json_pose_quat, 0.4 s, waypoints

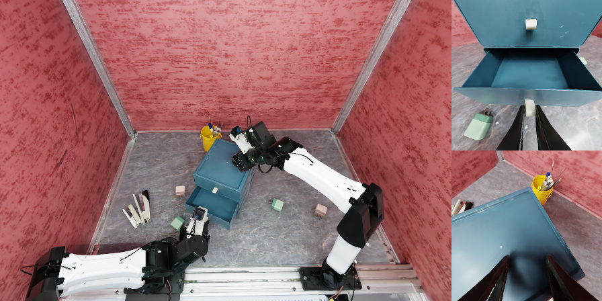R 365 -3 235, 50 41 -76, 64 -77 1, 54. L 167 132 114, 83 -34 -45, -39 -92 -1, 14. Camera -141 57 880, 65 -1 -76, -2 -100 0
{"right": {"position": [0.365, -0.003, 0.235], "rotation": [0.114, -0.882, -0.321, -0.327], "gripper": 0.054}, "left": {"position": [0.167, 0.132, 0.114], "rotation": [0.099, 0.833, -0.170, 0.517], "gripper": 0.014}}

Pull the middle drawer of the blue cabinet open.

{"right": {"position": [0.358, -0.009, 0.209], "rotation": [0.099, -0.898, -0.322, -0.285]}, "left": {"position": [0.134, 0.145, 0.116], "rotation": [0.105, 0.833, -0.170, 0.516], "gripper": 0.000}}
